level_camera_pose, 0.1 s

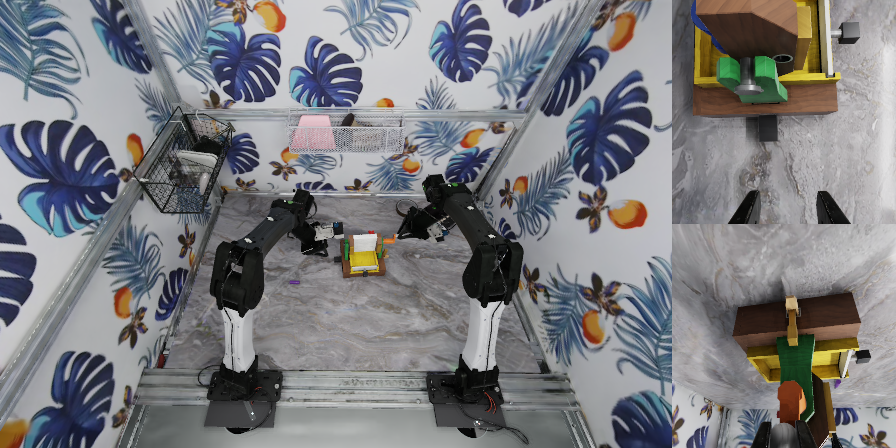R 222 753 566, -52 85 7, -12 1 -99, 15. L -36 787 527, 51 86 3, 5 0 -100, 34. Camera 907, 0 78 63, 100 0 0
R556688392448585507488501401015 L491697382551586503505500400034

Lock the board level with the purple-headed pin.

R555692397447585506488499401000 L484696377528596503502502400030
